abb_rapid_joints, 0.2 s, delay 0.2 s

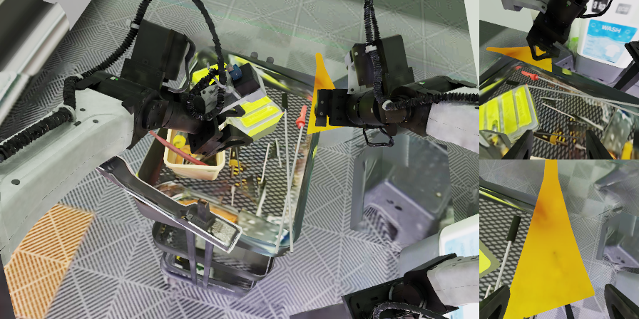R joints 7 86 54 -26 14 17, 369 -302 112, 54 -16 -82, -24 -97 3, 93. L joints -35 112 86 -22 46 41, 330 -72 175, -4 -86 -52, -100 6 -2, 52. Camera 49 76 639, 42 -24 -88, -27 -95 13
T_ROB_R: MoveAbsJ [7.3,85.6,54.2,-26.5,13.6,16.8], vmax, fine, tool0;
T_ROB_R: g_MoveTo 92.9;
T_ROB_L: MoveAbsJ [-35.2,111.7,85.7,-22.5,46.2,40.7], vmax, fine, tool0;
T_ROB_L: g_MoveTo 51.6;

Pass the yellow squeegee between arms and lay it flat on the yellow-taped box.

T_ROB_R: MoveAbsJ [7.1,84.6,54.2,-20.5,12.5,16.4], vmax, fine, tool0;
T_ROB_R: g_MoveTo 93.9;
T_ROB_L: MoveAbsJ [-35.2,114.1,84.2,-20.7,47.9,40.5], vmax, fine, tool0;
T_ROB_L: g_MoveTo 51.9;
